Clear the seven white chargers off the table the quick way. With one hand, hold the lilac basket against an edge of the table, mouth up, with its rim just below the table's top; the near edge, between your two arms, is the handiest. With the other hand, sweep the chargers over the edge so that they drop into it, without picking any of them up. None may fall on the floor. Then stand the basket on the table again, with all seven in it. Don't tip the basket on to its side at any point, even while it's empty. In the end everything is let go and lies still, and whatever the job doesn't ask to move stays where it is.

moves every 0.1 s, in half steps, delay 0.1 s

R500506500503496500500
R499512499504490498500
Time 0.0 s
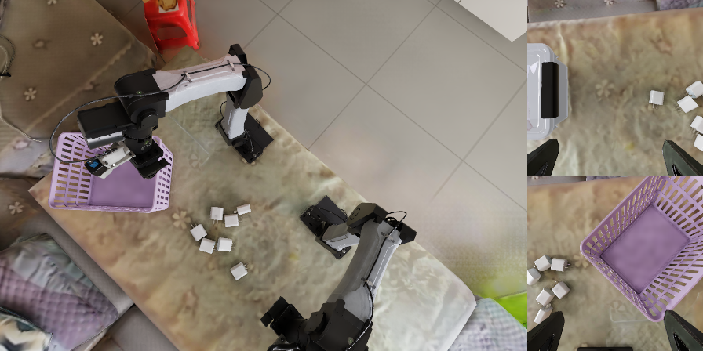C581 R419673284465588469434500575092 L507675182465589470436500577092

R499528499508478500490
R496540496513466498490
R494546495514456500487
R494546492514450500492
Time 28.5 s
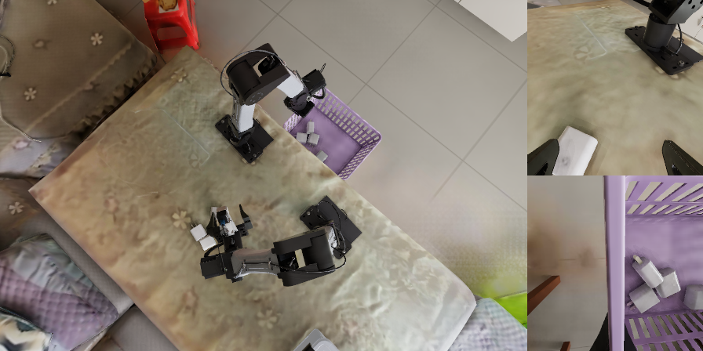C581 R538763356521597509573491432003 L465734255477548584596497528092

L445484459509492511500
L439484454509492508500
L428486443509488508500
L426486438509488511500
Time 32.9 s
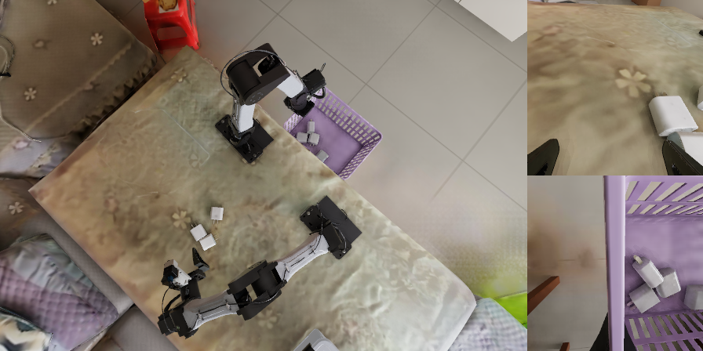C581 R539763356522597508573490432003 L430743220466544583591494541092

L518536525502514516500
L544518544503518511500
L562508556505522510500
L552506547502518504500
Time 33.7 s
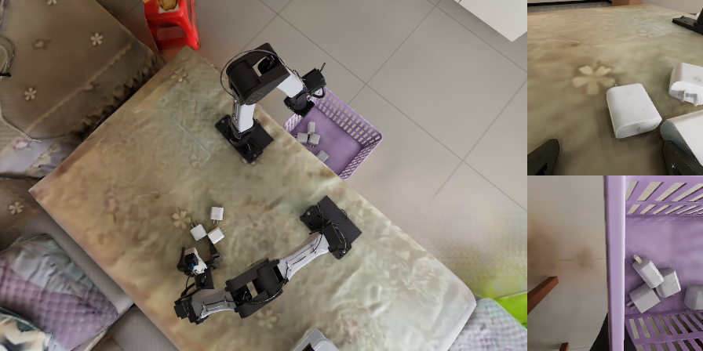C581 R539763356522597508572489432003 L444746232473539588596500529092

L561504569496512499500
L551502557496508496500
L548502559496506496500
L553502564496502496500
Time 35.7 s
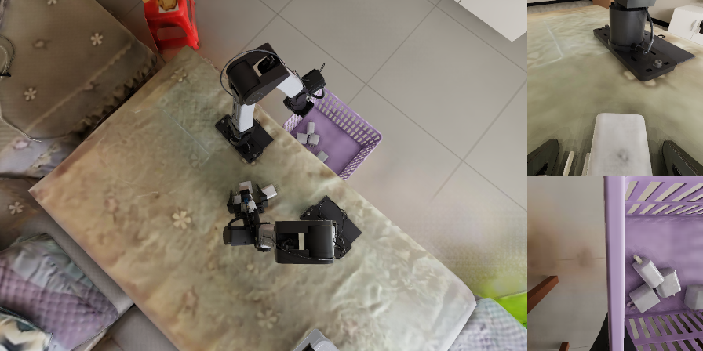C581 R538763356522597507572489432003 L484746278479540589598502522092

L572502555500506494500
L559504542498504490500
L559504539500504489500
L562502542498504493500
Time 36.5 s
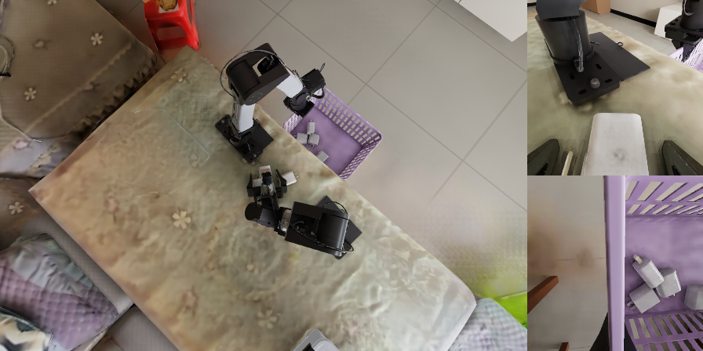C581 R539763356522597507572489432003 L502746293487540591599502513092

L560502538498508493500
L562502542497508494500
L555502538498508496500
L556504539498508493500
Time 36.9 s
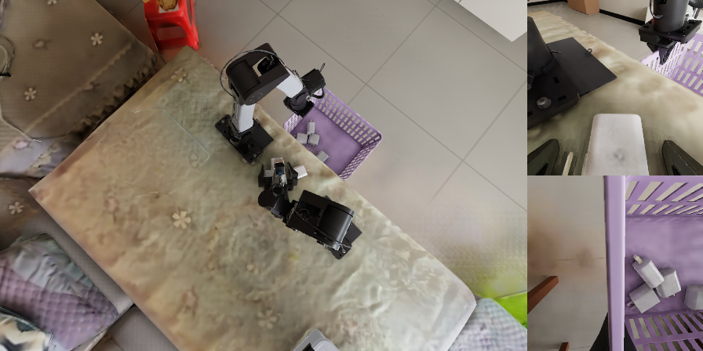C581 R539763356522597507572489432003 L513745300493540591600503506092

L561506541497510492500
L553508534497508492500
L553508534497508492500
L559508539497508494500
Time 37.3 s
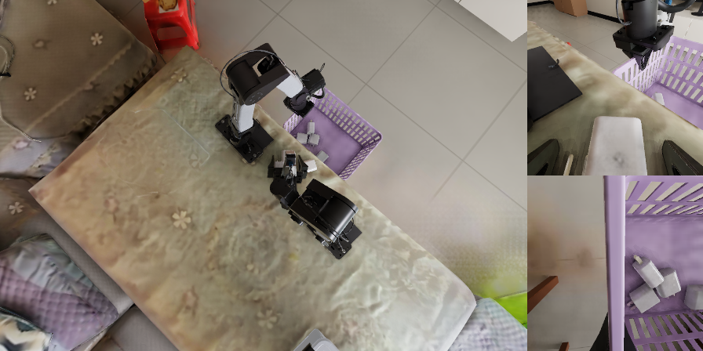C581 R539763356522597507572489432003 L522745307500540592600502499092

L552508532497508494500
L552510532496508493500
L555508538496508496500
L551504537497508497500
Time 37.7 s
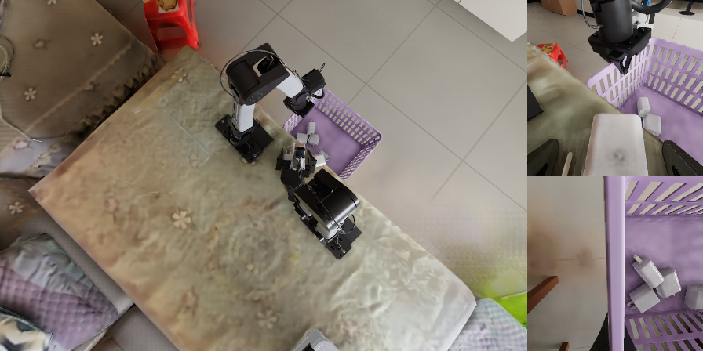C581 R539763356522597507572489432003 L532746313508541591600500491092

L549502541500506497500
L551500548500506497500
L548502545500506497500
L549502547499504499500
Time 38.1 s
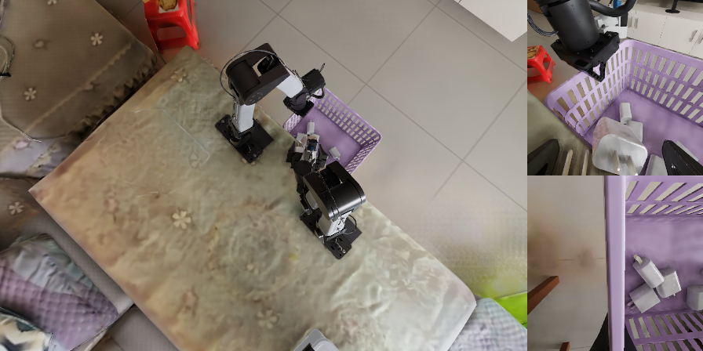C581 R538763356521597508572490432004 L543746319515541590599500483092

L554502551499504499500
R504500496 L554500551499504499500
R506498497 L535480541501502499500
R506498497 L522458532
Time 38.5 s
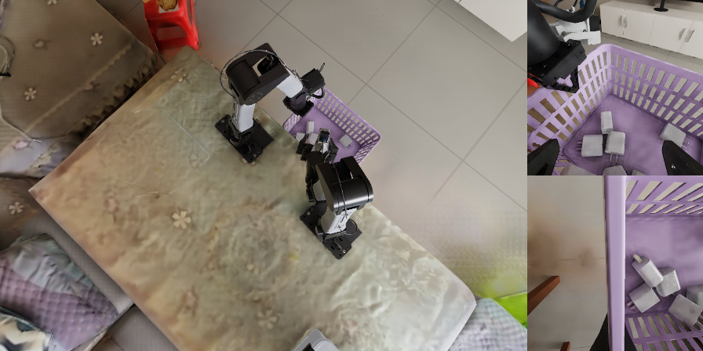C581 R538763356521597508572490432004 L552747325519544588598499479092

R506498497 L508430521
R506498497 L496406518510498501500
R506498497 L472396512514494502500
R506498497 L456396503514490502500
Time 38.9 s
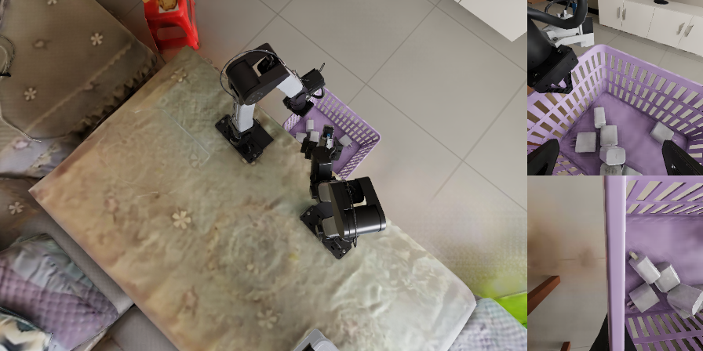C581 R538763356521597508572490432004 L552738323518548586598497481092

R506498497 L462422505514492502500
R506498497 L459430500516492504500
R504498498 L449442487509490503500
R504498498 L434438476507488504500
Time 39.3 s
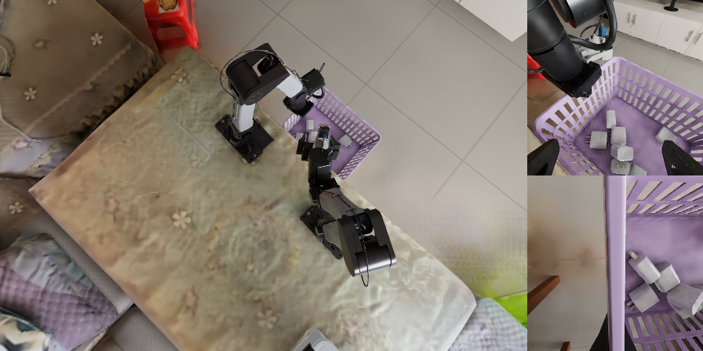C581 R538763356521597508572490432004 L543732318510548587600496491092

R504498501 L456442491511494505500
R504498501 L457440493513496507500
R504498501 L449440484509494505500
R504498501 L450438486510494507500
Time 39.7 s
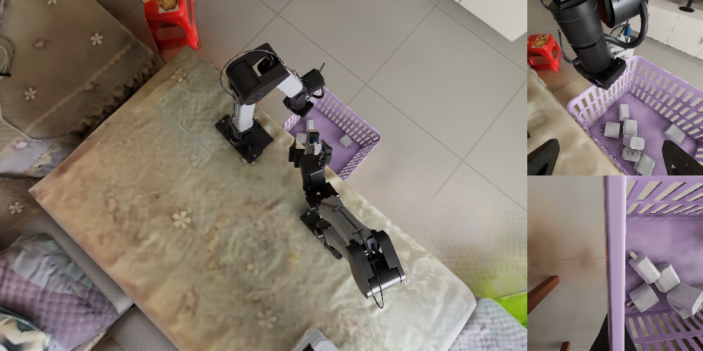C581 R538763356521597508572490432004 L535729313503550587600495500092

R503500500 L447430489513494510500
R503498500 L444432480510494510500
R503498500 L444436480510494510500
R504498501 L446430476512492511500
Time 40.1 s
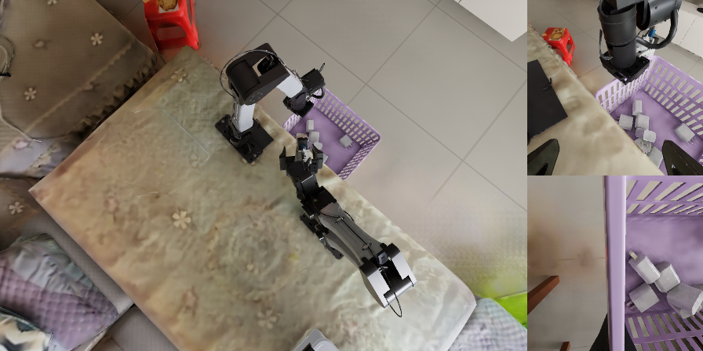C581 R538763356521597508572490432004 L526724307495551586599495509092

R504498501 L447432469509490508500
R504498501 L450434469509490508500
R504498501 L451430465509488511500
R504498501 L452432458507486510500
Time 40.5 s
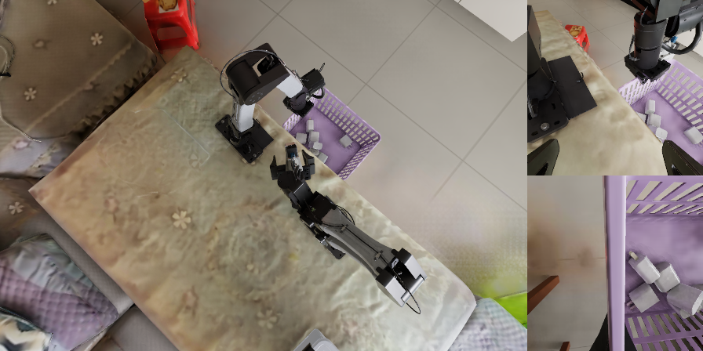C581 R538763356521597508572490432004 L518720300487552584598494520092

R504498501 L458434460506488511500
L459434456506484511500
R504498501 L462438447503482508500
L466442451505482510500
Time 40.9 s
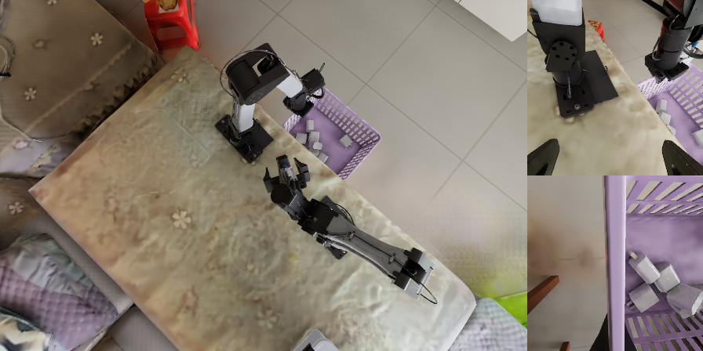C581 R538763356521597507572489432004 L511716288474555579593492536092

L470440447505482510500
L474442440502478507500
L476444450502482510500
L479444447500480511500
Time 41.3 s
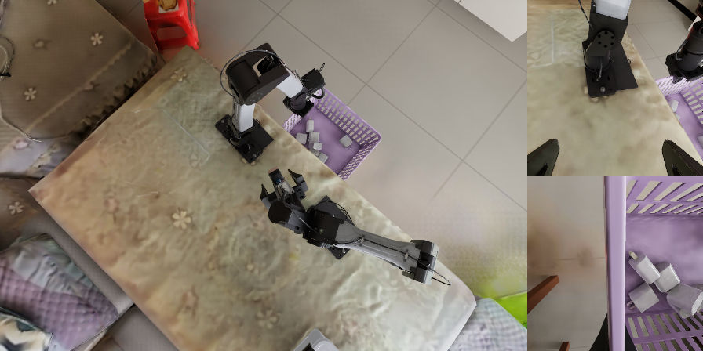C581 R538763356521597507572489432004 L508712278464558573586490549092

L484450438500476508500
L486454454500484511500
L487452452500484511500
L491452445499480507500
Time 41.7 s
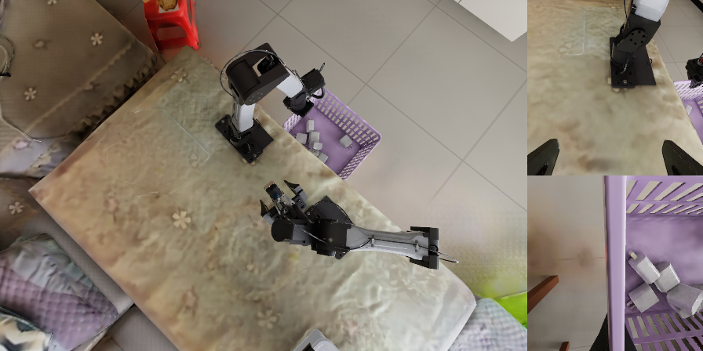C581 R538763356522597507572489432004 L506710268455560566577490563092

L490452432496474507500
L488450431495474511500
L488452431493476510500
L490454432493476510500
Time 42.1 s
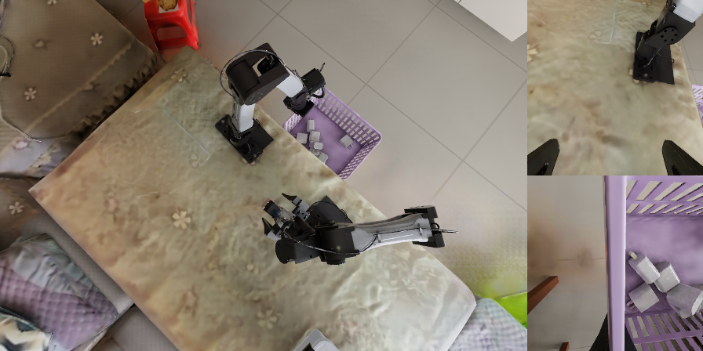C581 R539763356522597507572489432004 L506707253444566551559488580092

L487454430492476509500
L487458424490474507500
L486458421489472506500
L486460418487472505500
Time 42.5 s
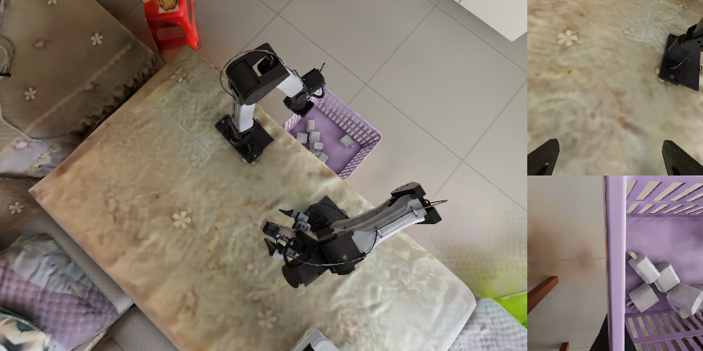C581 R539763356522597507572489432004 L505704239437569536540489591092

L488464437489480506500
L491468434487478502500
L494468425487472499500
L492470429487474499500
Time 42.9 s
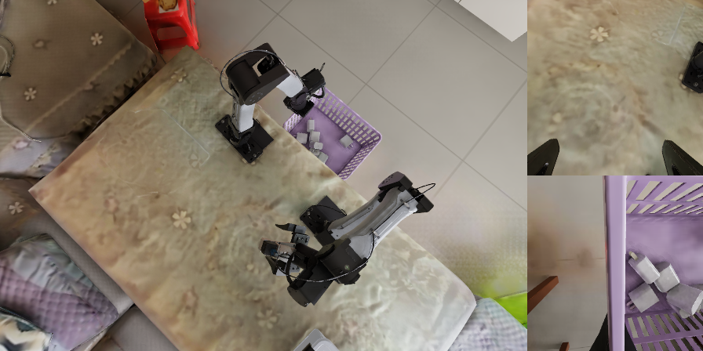C581 R539763356522597507572489432004 L504701228434572523525491597092

L494472425489474497500
L494472425489472497500
L494470425489472497500
L494474448489480500500
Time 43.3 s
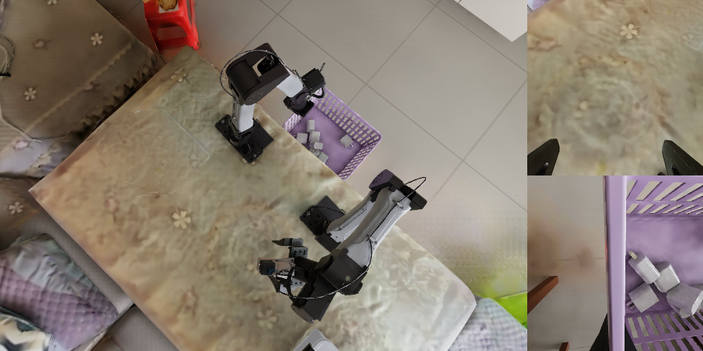C581 R539763356522597507572489432004 L504700218435575511510494599092

L494474453490482502500
L495474456493484502500
L493472455493484502500
L493472461492486503500
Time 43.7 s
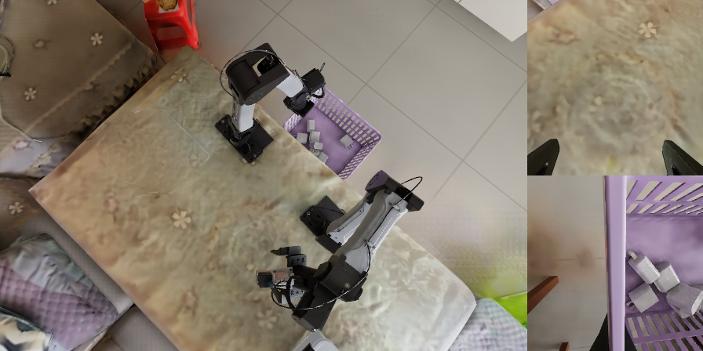C581 R539763356522597507572489432004 L504700213436577506503494600092

L493474466492488503500
L493472469492488503500
L493474469493488504500
L495474468494488503500
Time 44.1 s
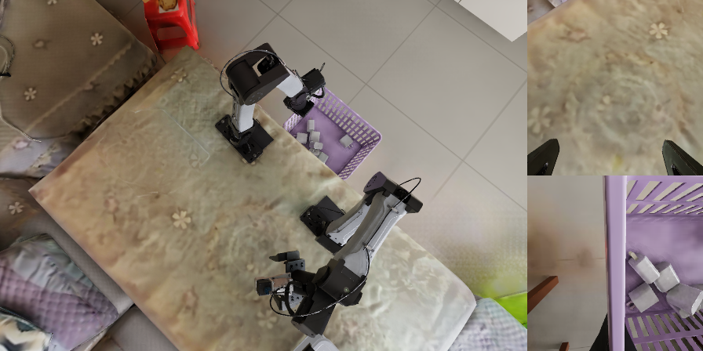C581 R539763356522597507572489432004 L504700209437578502497496600092

L493474469494490503500
L494474475493492504500
L495476482493496504500
L495476487493496504500
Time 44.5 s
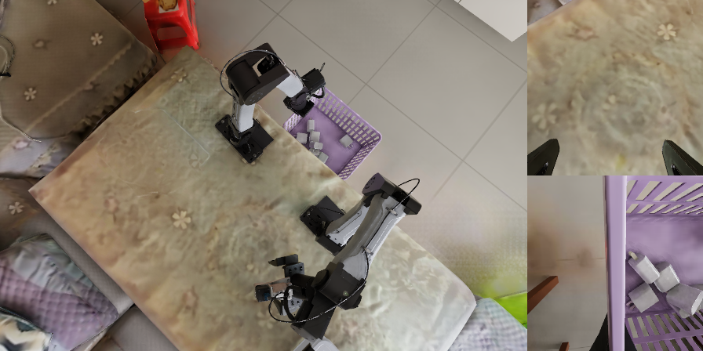C581 R539763356522597507572489432004 L504699207438579500494496600092

L495476487493498504500
L494476489495498506500
L494474489493498507500
L494474489493498507500
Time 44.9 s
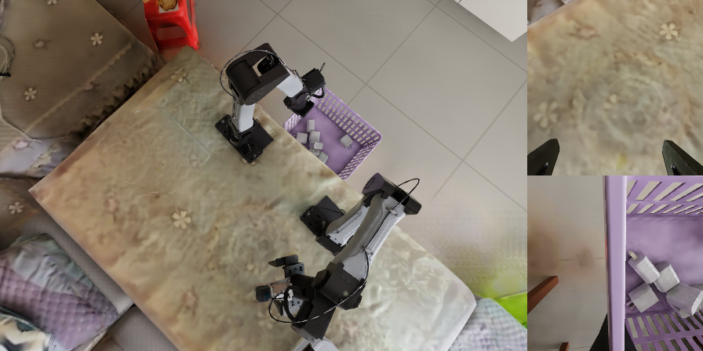C581 R539763356522597507572489432004 L504699207438579499494496600092

L493474490493500507500
L493476490493500507500
L494476489495498506500
L493476490495498506500
L493476490495498506500
L493476490495500506500
L493474490493500507500
R510492510 L492474479492496506500
R520484522 L492472468493490504500
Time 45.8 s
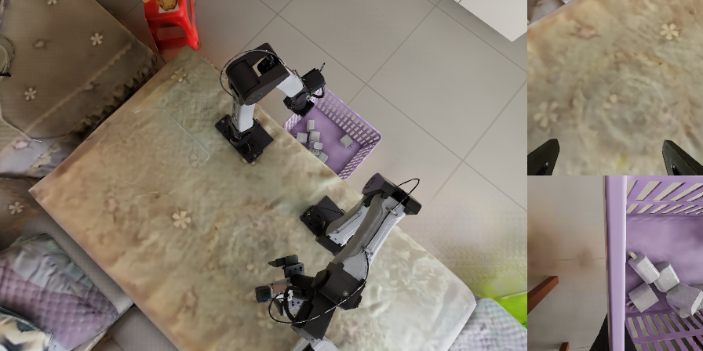C581 R539763356521597507572489432004 L504699206438579499493496600092

R522456521 L493472466493490504500
R515434517500502497497 L495474470493490504500
R504440507 L495474479493494504500
R507424507501504493497 L494474483493496504500
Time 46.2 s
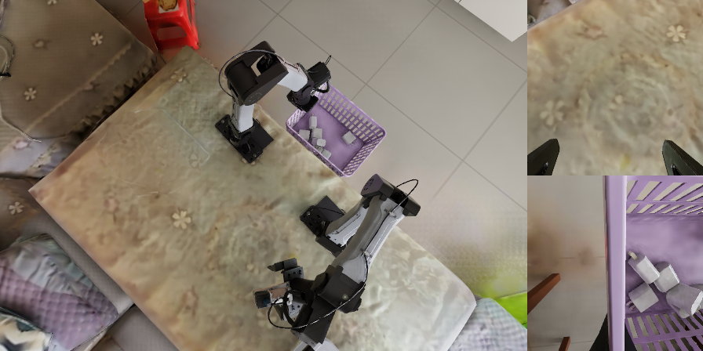C581 R540756358519598506573490433004 L504699203439579496489497599092

R513412510503504491497 L494474486493498504500
R514414508501504490497 L495476487495498506500
R517410508503504489497 L494476489495498506500
R513408507501504490497 L494476489495498506500
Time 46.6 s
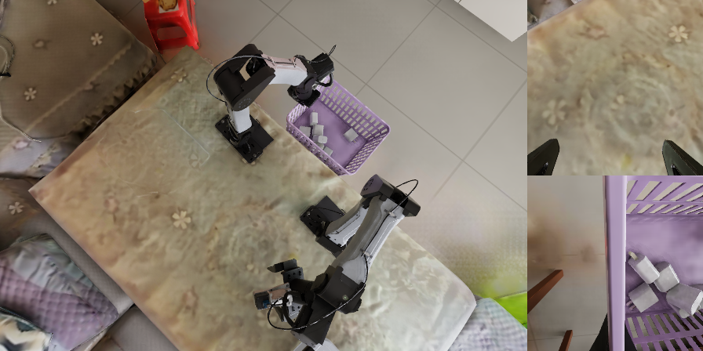C581 R540743359518598506573490433004 L504699203439579495489497599092

R510412501500504492497 L494476489495498506500
R513408504501504490497 L494476489495498506500
R514404502500504489497 L494476489495498506500
R513406504501504487497 L494476489495498506500
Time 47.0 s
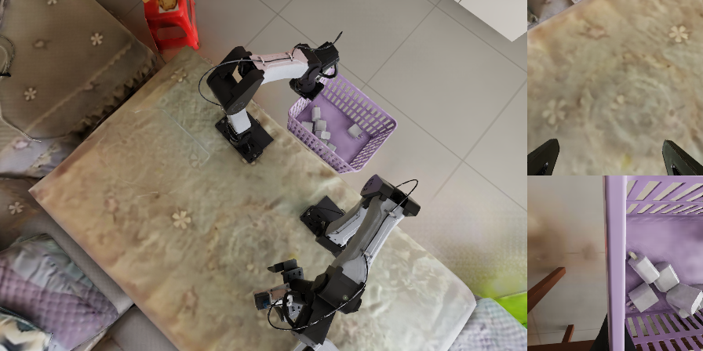C581 R540732359517598505574491433004 L504699203439579495489497599092

R513404504501504487497 L494476489495500506500
R513400501500504489497 L494482492495500506500
R510414498500504489497 L496488496
R510412498500506489497 L497492497
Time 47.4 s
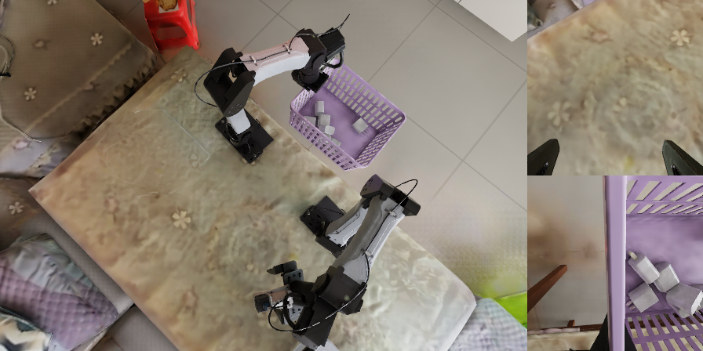C581 R541718360518598505574490433004 L503697202438578493488499599092

R507408498500506489497 L499492499
R507400498498506490497 L497492500
R511424500500504489497 L497492500
R513440495498516490497 L497492500
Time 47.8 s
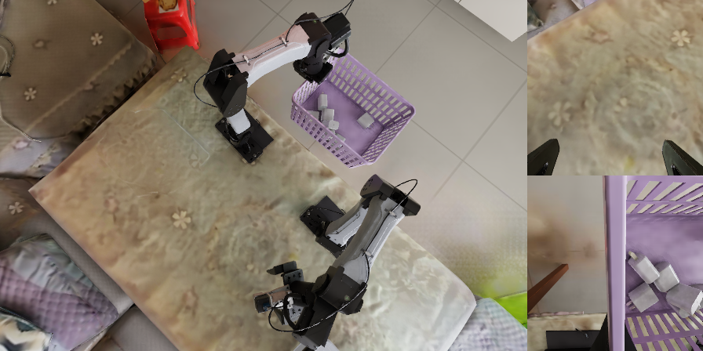C581 R542703360521598506573488433004 L503697202438578493488499599092

R510456490497528494497 L497492500
R508472486494544497497 L497492500
R515488484496554496497 L497492500
R515500481494560497497 L497492500
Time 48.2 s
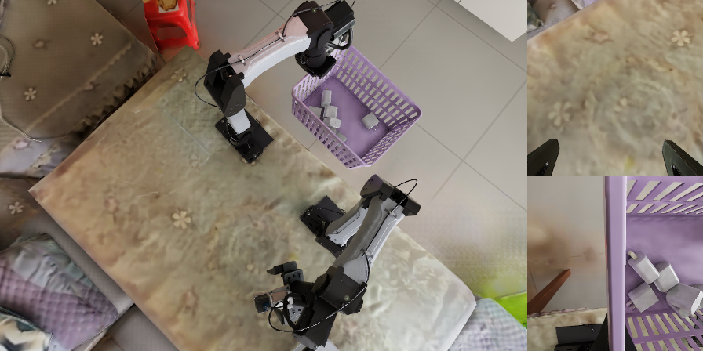C581 R542698359522597503563488423004 L503697202438578493488499599092

R512502478494562500497 L497494500
R512502476493564499497 L499496501
R513502474494566497497 L499496501
R512502470493566496497 L499496501
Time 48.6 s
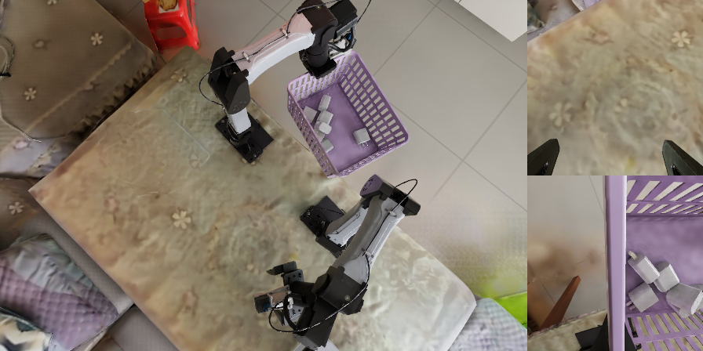C581 R543698358521598497540489409004 L503696201438578493487499599092

R510504466491566497497 L499496501
R510504463490566499497 L499496501
R510506460492566500497 L497498503
R510506452492566500497 L497498503
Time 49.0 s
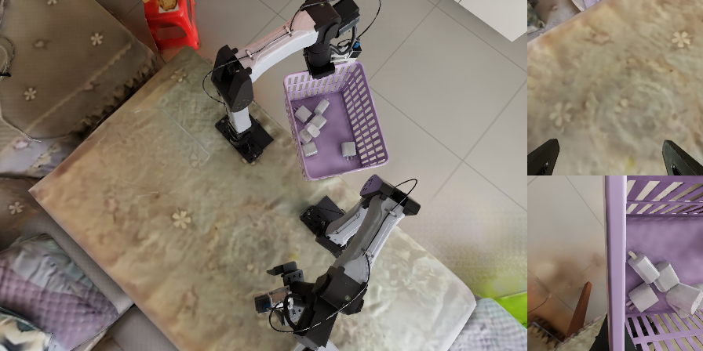C581 R545698355520598492509490401004 L503696201438578493487499599092

R510508446492566500497
R504508438490566502497
R502508433489564503497
R500510418489564503497
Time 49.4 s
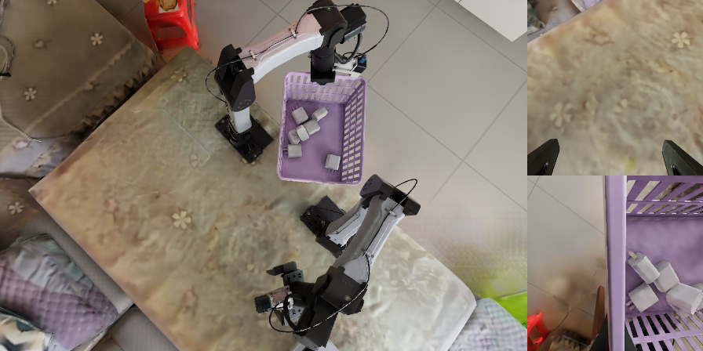C581 R546697347517598487478490403004 L503696201437578493488499599092

R499510405489564503497
R493512397489554506497
R481512394489544509497
R472512393489536509497
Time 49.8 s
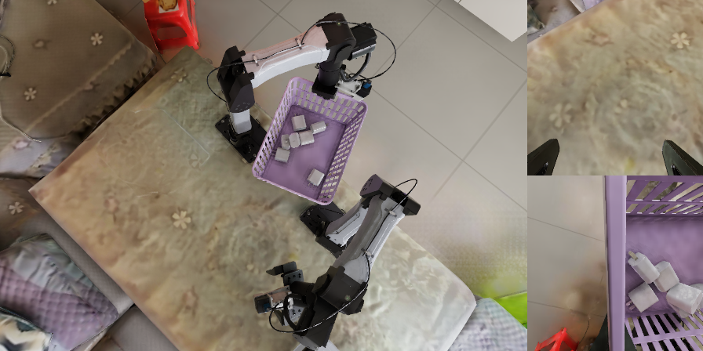C581 R549697335514597483454491411004 L503696201437577493488499599092

R465512423490524510497
R458512425490518510497
R452514419492518512497
R446514408493520513497
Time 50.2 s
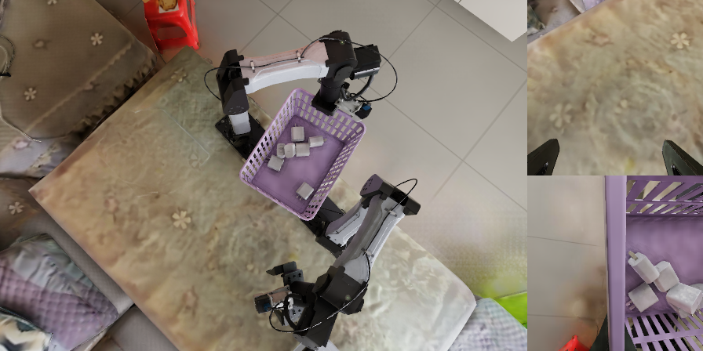C581 R546697320511597479441490420004 L503696201437577493488499599092

R442514407495520511497
R437516413495516511497
R434516421496514513497
R433516426496514513497
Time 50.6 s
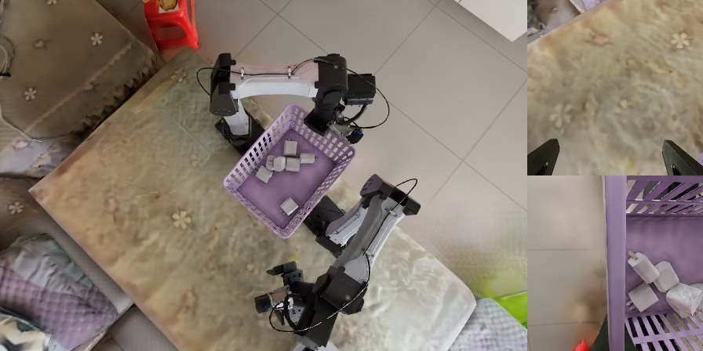C581 R540696307509597478432489427004 L503696201437577493488499599092

R430518428498514514497
R432520435499512513497
R428520440499512513497
R426518441500512511497
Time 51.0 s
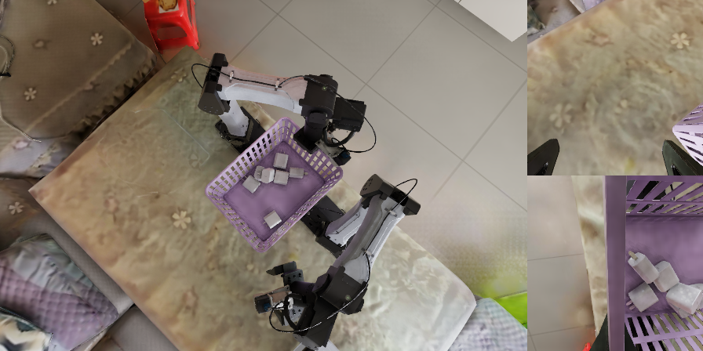C581 R533696295506597476425489435004 L503696201437577493488499599092

R431518451500510514497
R428520451500510514497
R425520451502510513497
R430520461502508513497
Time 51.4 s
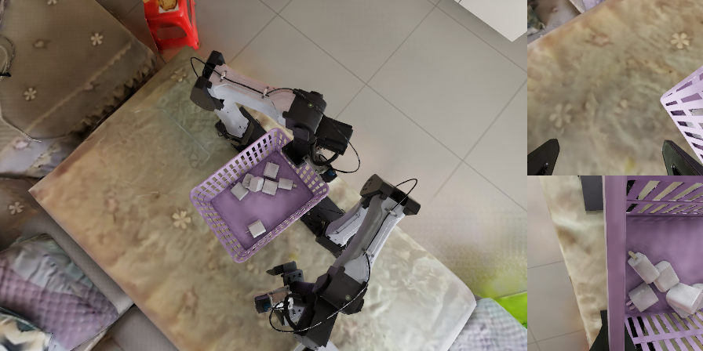C581 R523696284504597475418489444004 L503696201437577493488499599092

R427518461502508513497
R425520460503510511497
R434520468505508513497
R433530469505508513497
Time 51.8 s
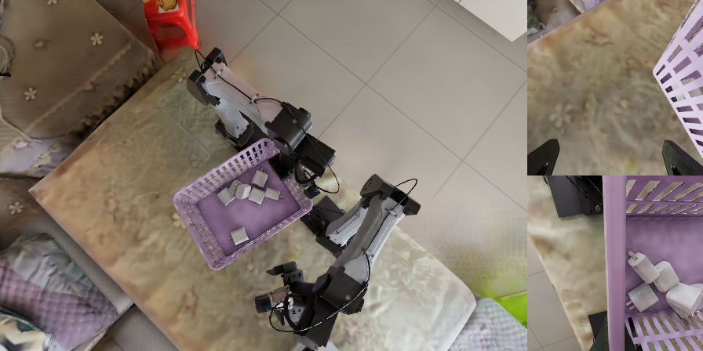C581 R514696277501597475414488451004 L503696201437577493488499599092

R431542468505508510497
R436542475505508510497
R437554482506506511497
R444562483506506508497
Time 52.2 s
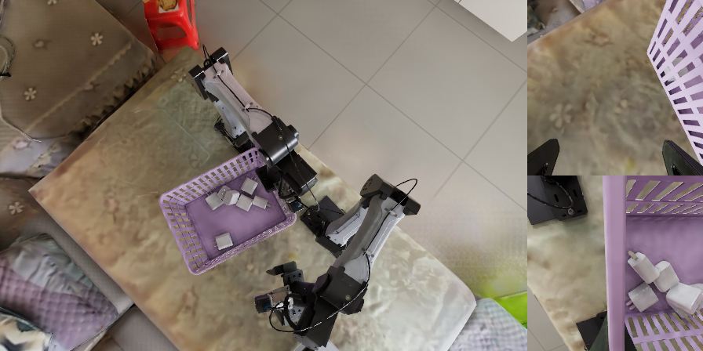C581 R506700271499597475411488457004 L503696201437577493488499599092

R447568483507506507497
R455556496509504508497
R468552505509500508497
R476548508507500507497
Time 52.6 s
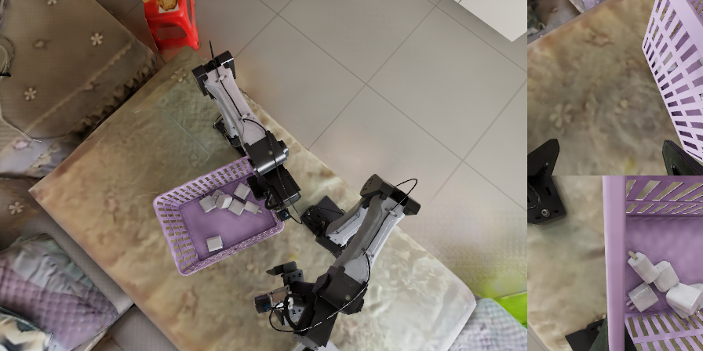C581 R501709266498597476409488460004 L503696201437577493488499599092

R479548508506500505497
R479546510507502507497
R479540510507502507497
R481536512507502507497
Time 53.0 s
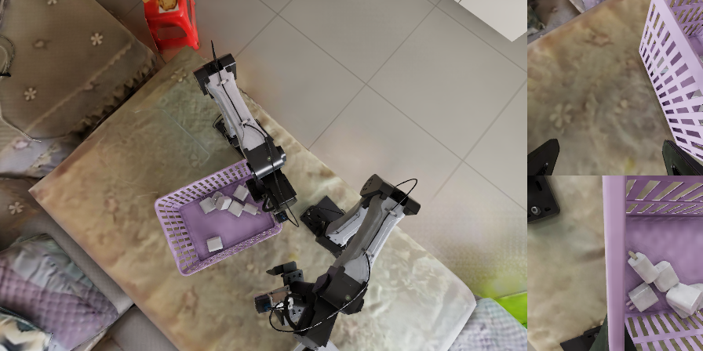C581 R500713266498597477409489460004 L503696201437577493488500599092

R482536510507502507497
R483538512507500507497
R483538515507500507497
R483534515507502507497
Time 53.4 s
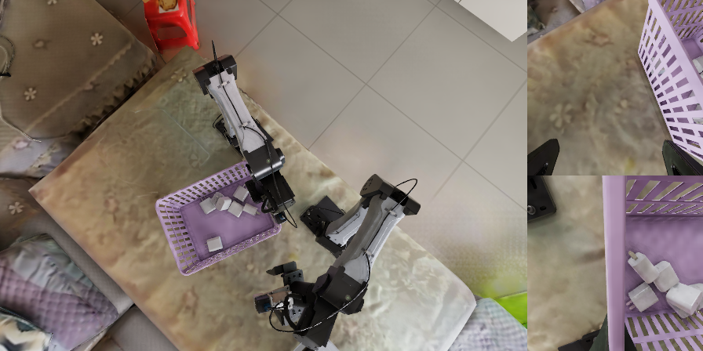C581 R500715266498597477409489460004 L503696201437577493488500599092

R483528515507502507497
R485524513507502507497
R485522513507502507497
R485522513507502507497
R485522513507502507497
R485522513507502507497
R485522513507502507497
